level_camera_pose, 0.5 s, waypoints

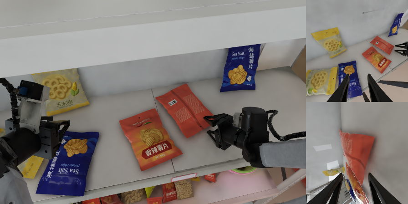R 197 627 419, -49 52 69, 29 85 -44, 58. L -220 404 278, 22 52 82, 97 -1 -25, 41. Camera 682, 0 76 64, 100 0 0
R549657355451552569529585456058 L445601319522552582597499475041

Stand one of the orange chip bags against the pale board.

R549662355446537575521593469057 L445601319522552582597499475040
